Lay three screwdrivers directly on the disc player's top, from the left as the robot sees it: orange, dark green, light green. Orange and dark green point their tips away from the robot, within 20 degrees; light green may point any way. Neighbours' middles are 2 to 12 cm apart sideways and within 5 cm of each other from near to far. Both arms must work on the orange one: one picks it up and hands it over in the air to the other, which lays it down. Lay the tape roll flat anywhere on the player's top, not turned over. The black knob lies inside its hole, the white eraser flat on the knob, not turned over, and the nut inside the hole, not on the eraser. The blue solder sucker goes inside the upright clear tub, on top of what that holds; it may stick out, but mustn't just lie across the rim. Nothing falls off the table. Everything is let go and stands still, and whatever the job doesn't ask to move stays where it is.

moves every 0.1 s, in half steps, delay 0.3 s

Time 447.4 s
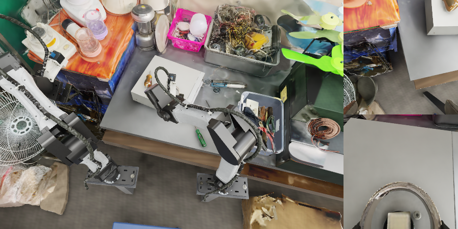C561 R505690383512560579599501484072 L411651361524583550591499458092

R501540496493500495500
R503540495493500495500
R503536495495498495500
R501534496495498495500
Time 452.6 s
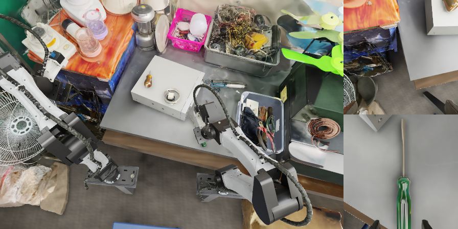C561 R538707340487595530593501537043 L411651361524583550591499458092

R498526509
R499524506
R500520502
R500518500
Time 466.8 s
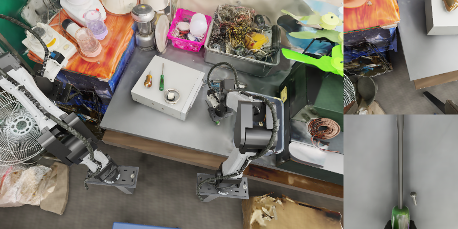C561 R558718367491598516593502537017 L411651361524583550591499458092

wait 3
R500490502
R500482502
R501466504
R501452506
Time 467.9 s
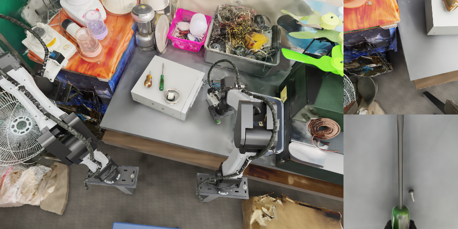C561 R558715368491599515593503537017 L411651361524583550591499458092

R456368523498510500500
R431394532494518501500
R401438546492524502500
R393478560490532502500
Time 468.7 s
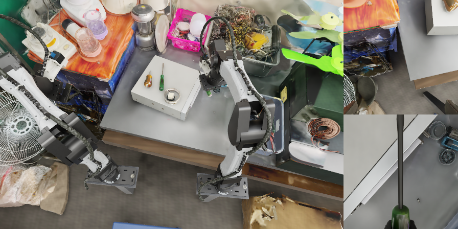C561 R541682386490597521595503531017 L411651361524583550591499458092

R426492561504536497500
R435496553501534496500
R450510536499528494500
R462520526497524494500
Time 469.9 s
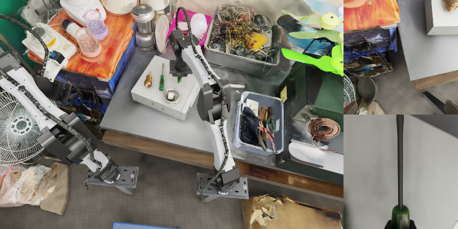C561 R514692407496598518600504502017 L411651361524583550591499458092

R494516503503502495500
R495506505505502495500
R495504505505502495500
R494508503505502495500
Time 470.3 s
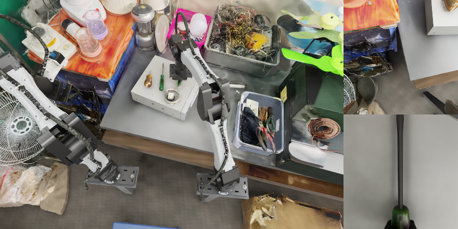C561 R515697406497599516600503502017 L411651361524583550591499458092

R496508503503502495500
R496506503503502495500
R496504501503502495522
R496504501503502495522
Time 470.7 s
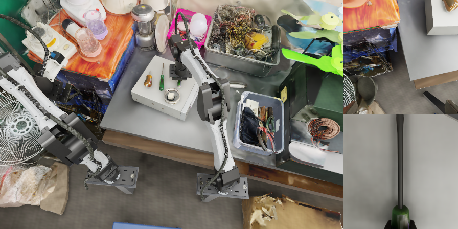C561 R514697407497598517600503502017 L411651361524583550591499458092

R496504501503502495514
R498504500
hold
hold
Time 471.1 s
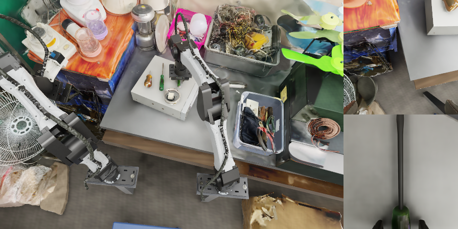C561 R514697407497598518600503501037 L411651361524583550591499458092

hold
hold
hold
hold
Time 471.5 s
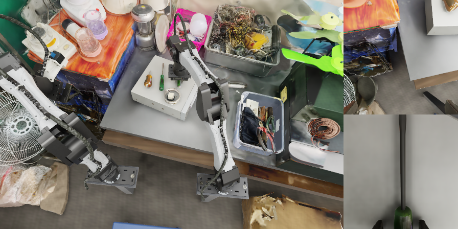C561 R514697407498598518600501501037 L411651361524583550591499458092

R502494500
R502488500
R500470500504500499500
R500454502506500501500
R511420502509506502500
R521388504513512506500
R565402508512540508500
R607434504508564509500
R646466504502584510500
R659480510504594509500
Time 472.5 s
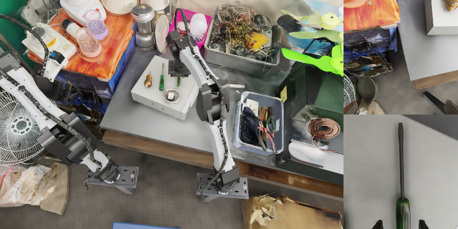C561 R514689409498597524600503496037 L411651361524583550591499458092

R650490518508596509500
R638496518512594510500
R634502519514594509496
R636508520516594509500
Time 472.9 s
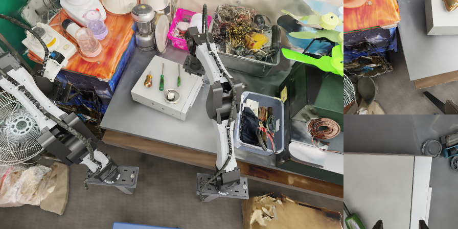C561 R539690410507598520588503453037 L411651361524583550591499458092

R639514524518596509500
R639526524516594507500
R634542521514592508500
R630560519510588508500
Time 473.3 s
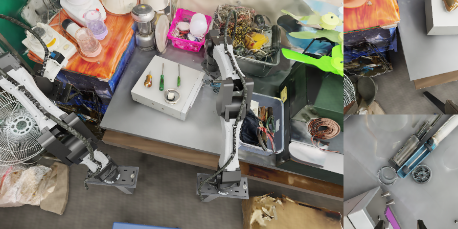C561 R557694412512597519562507422034 L411651361524583550591499458092

R605554518507574507500
R583538518509560504500
R548510515508538500500
R525492511508520500500
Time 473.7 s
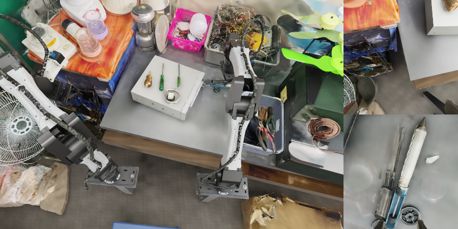C561 R579702414518597517520513403034 L411651361524583550591499458092

R510486510506510499500
R508488509
R507488507
R507488505
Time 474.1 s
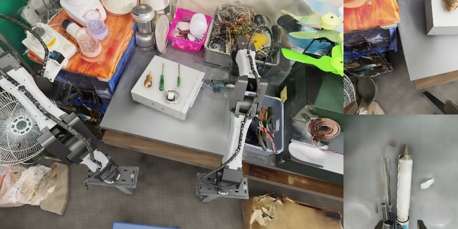C561 R587707415520597515500516401034 L411651361524583550591499458092

R504494501
R503502495
R501502496
R502502498
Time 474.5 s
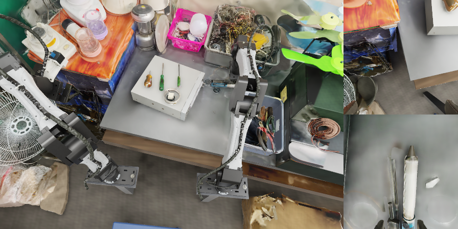C561 R587705417521596518498518402034 L411651361524583550591499458092

hold
hold
hold
hold
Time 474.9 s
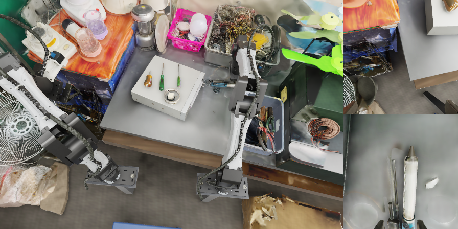C561 R588705417521596517498518402034 L411651361524583550591499458092

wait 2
R503520495500498500494
R509540492500498500494
R506550491
R508538498
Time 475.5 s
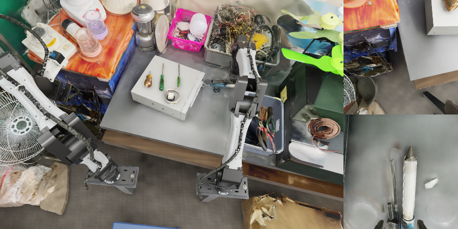C561 R588705416521596516498517402033 L411651361524583550591499458092

R510520510510498500500
R511514512510498500500
R508510509508498500500
R505506505
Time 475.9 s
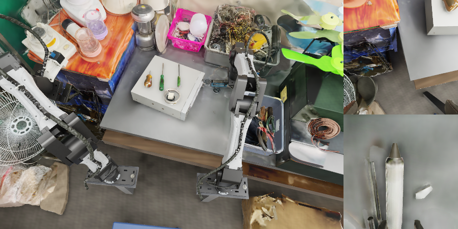C561 R587714414520597513499513401029 L411651361524583550591499458092

R503504504
R503504504
R502502502
R502502502
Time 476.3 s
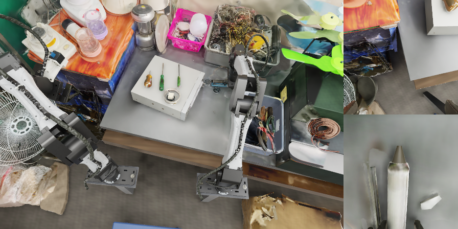C561 R588717414521597515499515401029 L411651361524583550591499458092

hold
hold
hold
hold
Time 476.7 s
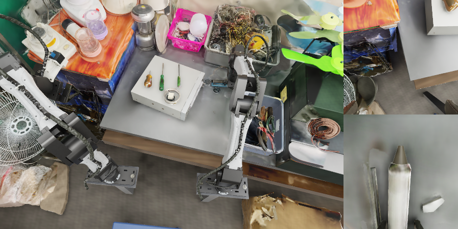C561 R588718415521597515499516401029 L411651361524583550591499458092

R502500500502500502493
R502500500502500502493
R502500502502500502486
R500500502502500502487
R500498502500500500488
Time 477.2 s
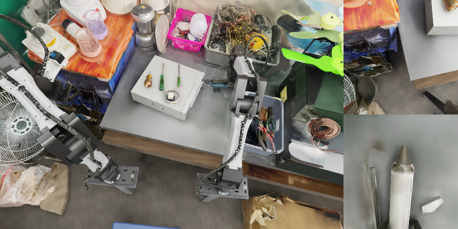C561 R588718414521597515499516401024 L411651361524583550591499458092

R498500500500500500489
R498500500500500500493
R498500500500500500493
R498498500500500500493
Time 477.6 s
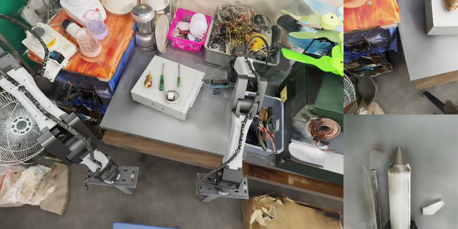C561 R589718415521596516499517401019 L411651361524583550591499458092

hold
hold
hold
R498492500
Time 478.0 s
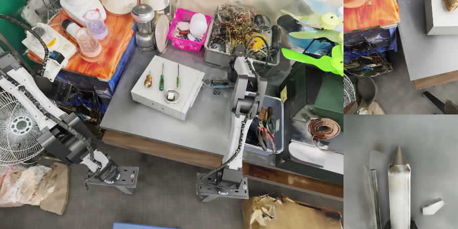C561 R589718415521596516499517401019 L411651361524583550591499458092

R498484500
R496464499
R496444499504500499490
R494400501506500499490
R490360502512500498490
R486324489512482498490
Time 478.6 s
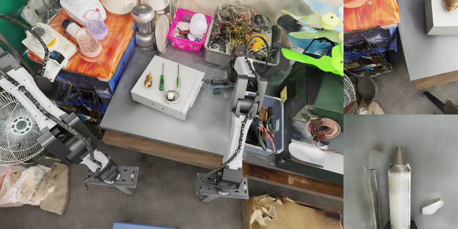C561 R588718414521597516499516401019 L411651361524583550591499458092

R481308467509466496490
R478338439499446496490
R476374427493432497490
R476422417485422497490
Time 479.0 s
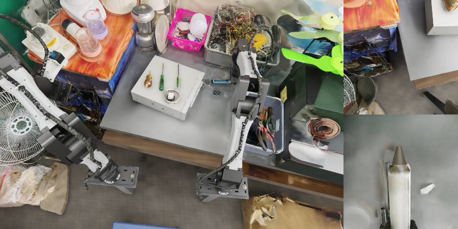C561 R588704414520596519502518402019 L411651361524583550591499458092

R479454412481418496490
R483468414481416496490
R484468420483414497490
R491464422485412497490
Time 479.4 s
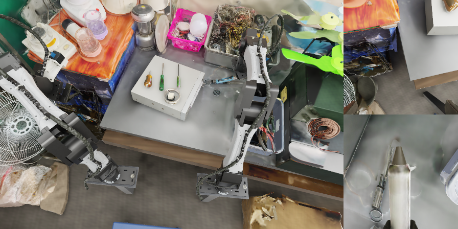C561 R584686402514597521536515408019 L411651361524583550591499458092

R495464422487412498490
R510476415487412498490
R523486408487412498490
R552502410489418498490
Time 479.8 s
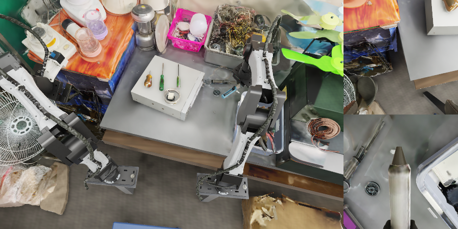C561 R583685391507599515566507425019 L411651361524583550591499458092

R573516416493424497490
R568526440498440498490
R552530463502452500490
R527530491506464499490
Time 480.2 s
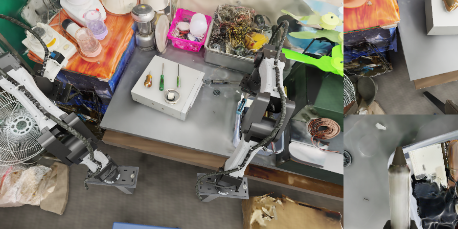C561 R590686376502600509589502454019 L411651361524583550591499458092

R511534506508474498490
R505538513508482498490
R503542516508488498490
R505538515508494498490
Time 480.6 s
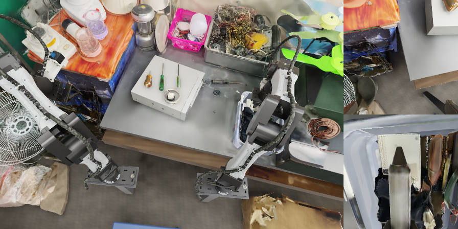C561 R599694367500600505596502473019 L411651361524583550591499458092

R505534515506496501490
R505528513
R502522512
R500518508
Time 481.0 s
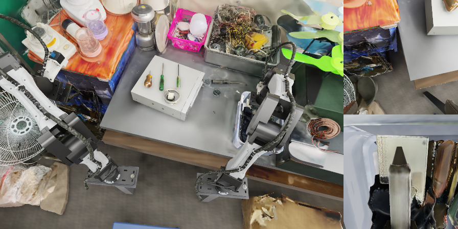C561 R600701368501600507597501476019 L411651361524583550591499458092

R497514507
R497512505
R496512503
R496510501
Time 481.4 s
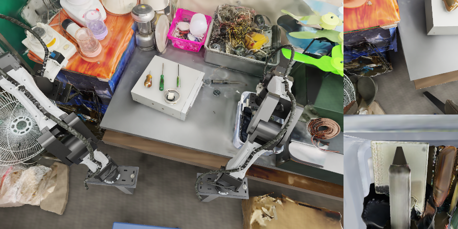C561 R601703369501600509597501477019 L411651361524583550591499458092

R496508501
R496508501499500504516
R494508501499500504516
R494506501498500502512
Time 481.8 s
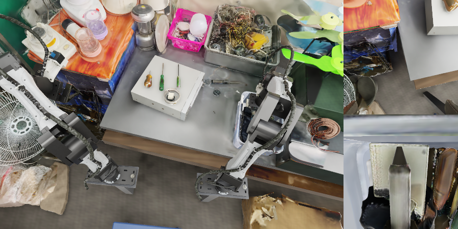C561 R601704369501600509597501477019 L411651361524583550591499458092

R496502501
hold
hold
hold
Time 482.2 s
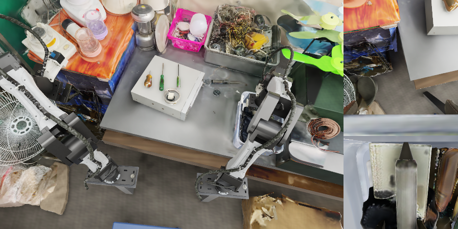C561 R601705369500600509597502477033 L411651361524583550591499458092

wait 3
R500492500
R500484500
R500466502
R502448502
R498412500504500499500
R491386494506498499500
R471374475514498497514
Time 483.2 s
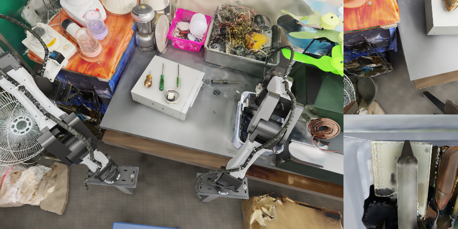C561 R601703369500600508597502477033 L411651361524583550591499458092

R453372460521496494514
R439382449525496493519
R430398446526494495512
R428412447526496497520
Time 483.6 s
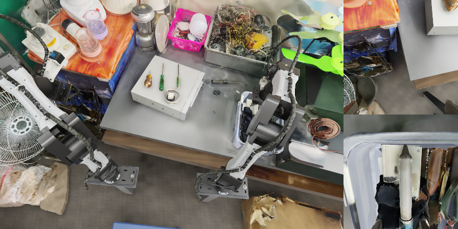C561 R600690369501599512597502477043 L411651361524583550591499458092

R431416448526496497514
R427412449530496496521
R426406447531496494514
R436418453527498495515
